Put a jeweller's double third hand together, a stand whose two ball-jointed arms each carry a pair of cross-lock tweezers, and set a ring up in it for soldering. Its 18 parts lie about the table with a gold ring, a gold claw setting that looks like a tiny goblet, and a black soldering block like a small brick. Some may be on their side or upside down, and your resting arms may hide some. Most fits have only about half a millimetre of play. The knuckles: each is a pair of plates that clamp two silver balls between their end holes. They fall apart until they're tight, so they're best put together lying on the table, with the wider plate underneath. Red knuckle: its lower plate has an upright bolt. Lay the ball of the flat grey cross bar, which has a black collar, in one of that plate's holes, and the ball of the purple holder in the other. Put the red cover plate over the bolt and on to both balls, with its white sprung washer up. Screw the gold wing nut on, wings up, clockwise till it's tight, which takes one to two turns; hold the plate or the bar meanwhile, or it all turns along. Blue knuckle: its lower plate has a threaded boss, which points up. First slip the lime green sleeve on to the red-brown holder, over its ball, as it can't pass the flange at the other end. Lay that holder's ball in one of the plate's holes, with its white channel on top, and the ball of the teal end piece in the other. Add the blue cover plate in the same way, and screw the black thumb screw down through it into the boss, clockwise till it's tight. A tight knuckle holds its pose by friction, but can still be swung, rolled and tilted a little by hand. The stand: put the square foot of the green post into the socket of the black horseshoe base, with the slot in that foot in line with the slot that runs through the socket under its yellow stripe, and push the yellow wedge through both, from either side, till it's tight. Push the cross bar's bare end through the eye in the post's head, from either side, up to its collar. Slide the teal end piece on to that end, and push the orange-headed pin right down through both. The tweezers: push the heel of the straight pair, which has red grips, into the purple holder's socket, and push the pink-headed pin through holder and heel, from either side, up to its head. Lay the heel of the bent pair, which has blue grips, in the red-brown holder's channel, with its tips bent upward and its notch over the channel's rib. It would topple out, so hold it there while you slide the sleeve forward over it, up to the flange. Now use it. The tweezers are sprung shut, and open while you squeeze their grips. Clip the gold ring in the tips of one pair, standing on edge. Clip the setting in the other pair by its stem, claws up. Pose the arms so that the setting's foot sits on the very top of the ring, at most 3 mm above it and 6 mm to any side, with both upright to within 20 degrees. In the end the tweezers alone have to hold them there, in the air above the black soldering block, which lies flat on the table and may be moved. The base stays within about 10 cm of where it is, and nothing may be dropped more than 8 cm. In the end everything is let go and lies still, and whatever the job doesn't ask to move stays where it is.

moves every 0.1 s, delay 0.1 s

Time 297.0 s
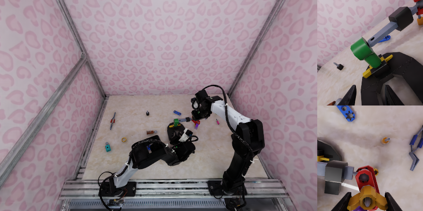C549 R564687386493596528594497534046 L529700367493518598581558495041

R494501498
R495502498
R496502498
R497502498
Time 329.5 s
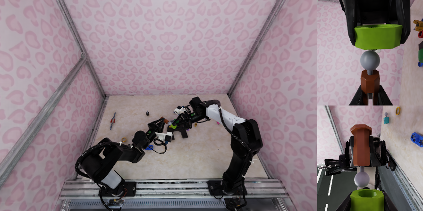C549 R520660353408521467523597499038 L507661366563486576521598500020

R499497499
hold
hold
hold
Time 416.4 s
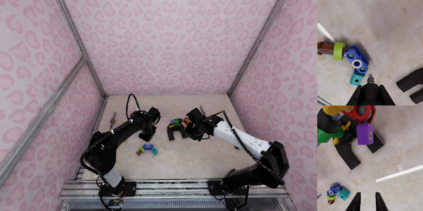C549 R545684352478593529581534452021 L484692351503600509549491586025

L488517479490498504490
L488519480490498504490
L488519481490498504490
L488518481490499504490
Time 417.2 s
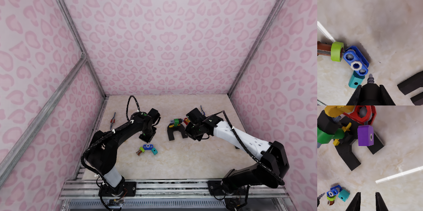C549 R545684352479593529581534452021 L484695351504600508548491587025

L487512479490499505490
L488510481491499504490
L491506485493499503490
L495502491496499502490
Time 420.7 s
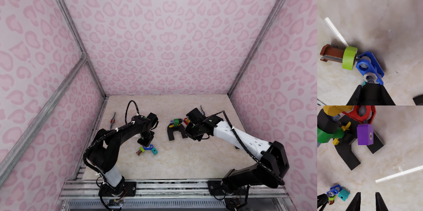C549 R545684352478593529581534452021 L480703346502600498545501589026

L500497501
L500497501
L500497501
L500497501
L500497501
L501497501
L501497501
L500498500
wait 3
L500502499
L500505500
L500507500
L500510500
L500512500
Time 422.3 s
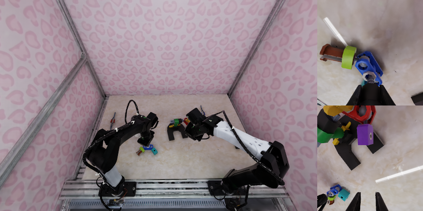C549 R545684352478593529581534452021 L480702346502600499545500589026

L499514499
L499515499
L499516499
L499518498499499501490
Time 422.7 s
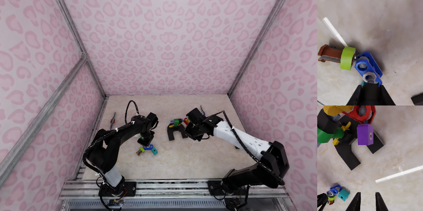C549 R545684352478593529581534452021 L480703346503600500545499589026

L498519496497499502490
L498519496497499502490
L498519496497499502490
L498519496497499502490
L498519496497499502490
L498519496497500502490
L498519496497500502490
L498519496497500502490
L498519496497500502490
L498519496497500502490
L498519496497499502490
L498519496497499502490
L498519496497500502490
L498519496497500502490
L498516497496499502490
L498512497494499502490
L499509498493499502490
L500506499492498502490
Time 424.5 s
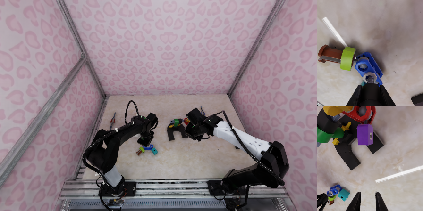C549 R545684352478593529581534452021 L480703346502600499545500589025

L501503499494499501490
L500503498496499500490
L501507495497499503490
L502509494498500506490
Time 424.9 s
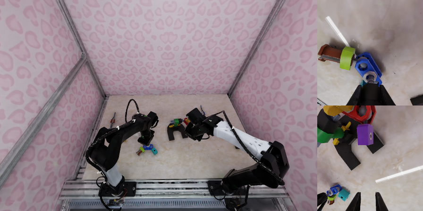C549 R545684352478593529581534452021 L480703347502600497544502590026

L502509495499500506490
L501509496499500505490
L500510496501500503490
L499511496503500500490
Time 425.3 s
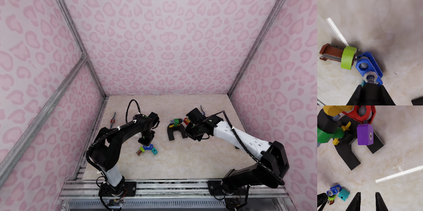C549 R545684352478593529581534452021 L481703346499600497543503590026

L499511496
L500508497
L500504501501500497490
L498505501498500495490
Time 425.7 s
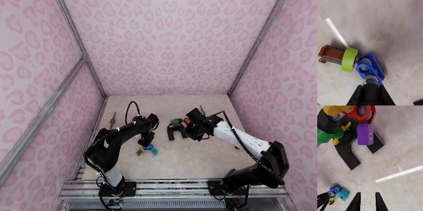C549 R545684352478593529581534452021 L480704346500600499543501590026

L499505500498500496490
L500505499498500497490
L503505497498502500490
L504504497498502503490
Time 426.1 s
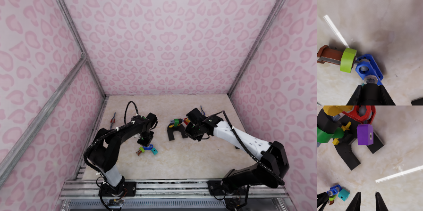C549 R545684352478593529581534452021 L480704346503600498542501591026

L504504498498502503490
L502504499498502502490
L501506498498502502490
L501508497498501502490
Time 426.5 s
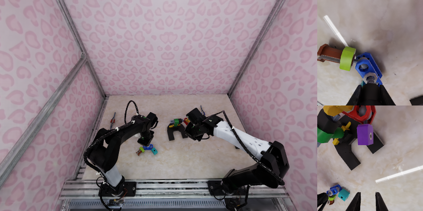C549 R545684352478593529581534452021 L480703346503600498542500591026

L501508497498501502490
L501508498498501502490
L501507498498501502490
L501505498
L501502499
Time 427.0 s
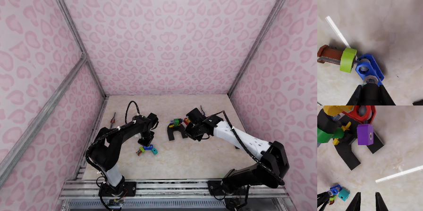C549 R545684352478593529581534452021 L480705346501600497543503590026

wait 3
L499503500497501499490
L497507500495501499490
L498506500495501499490
L499504499496501498490
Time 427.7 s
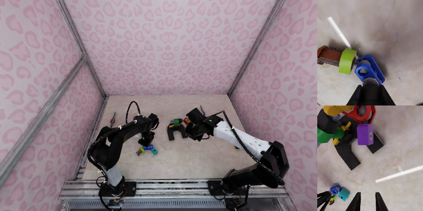C549 R545684352478593529581534452021 L480706346500600495544505590026

L500502498498501500490
L501503498499501502490
L501503498500500504490
L500504498500500506490
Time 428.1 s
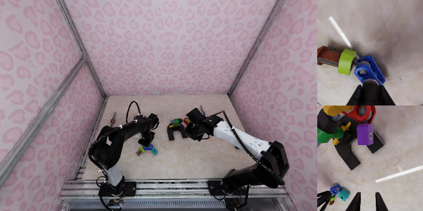C549 R545684352478593529581534452021 L480706346499600494544506589026

L500503499500500505490
L500503499499499503490
L499504498501499500490
L499504498502499499490
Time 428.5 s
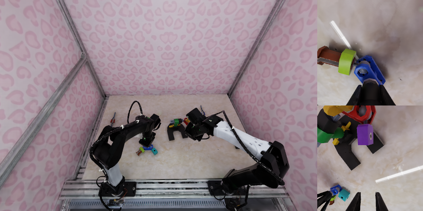C549 R545684352478593529581534452021 L481706346495600495545506589026

L499504497504499498490
L499504497505499497490
L499504497504499497490
L499504497
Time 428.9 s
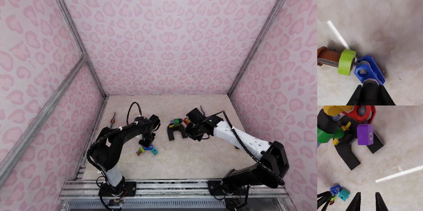C549 R545684352478593529581534452021 L480706345497600499545502589026

L498504498500499497490
L497504499498499496490
L496504499497499494490
L497503499496499493490
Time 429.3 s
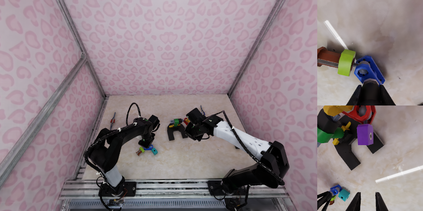C549 R545684352478593529581534452021 L480706345499600500544500590026

L498503499496500494490
L498504499497501496490
L500504498497502501490
L501505497496502505490
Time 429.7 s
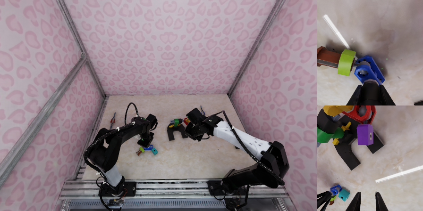C549 R545684352478593529581534452021 L480706346504600498543500590025

L500505498497501505490
L499504498497501504490
L499505498
L499505498
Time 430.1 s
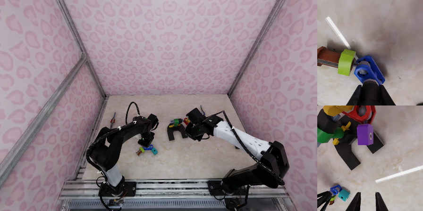C549 R545684352478593529581534452021 L480706346501600497544503590025

L499505498
L499504498
L499504498
L499504498
L498504498
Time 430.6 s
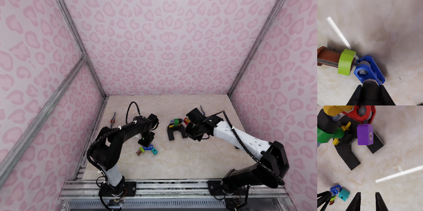C549 R545684352478593529581534452021 L480706346501600496545503589025

L499504498
L499504498
L499504498
L498504498
L497508496497500502490
L496511494496500502490
L495512493496500503490
L495512493496523501490
L495512493496546500490
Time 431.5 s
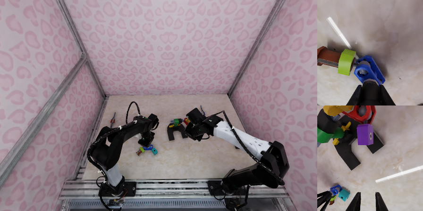C549 R545684352478593529581534452021 L480706346500600496546504589025

L495512493496566499490
L495512492496576498490
L495511492496581498490
L495511492496584498490
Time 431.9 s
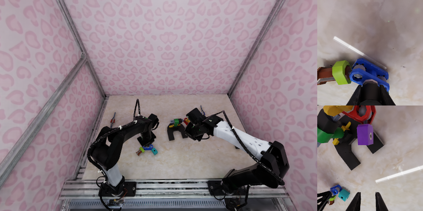C549 R545684352478593529581534452021 L481706346500600496586502551025

L495511492496585498490
L494511492496586498490
L494511492496586498490
L494511492496586498490
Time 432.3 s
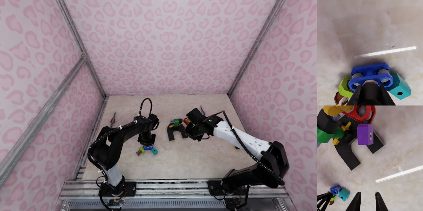C549 R545684352478593529581534452021 L481707346501600496597498475025

L494510492496586498490
L494510492496586498490
L493510493496586498490
L493510493496586498490
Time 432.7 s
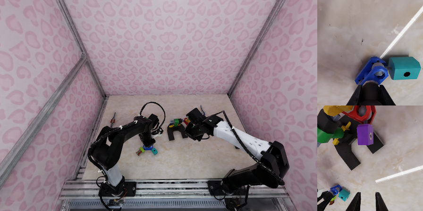C549 R545684352478593529581534452021 L481707346501600495549496413025

L493510493497586498490
L493509493497586498490
L493509493497587498490
L493509494497587498490
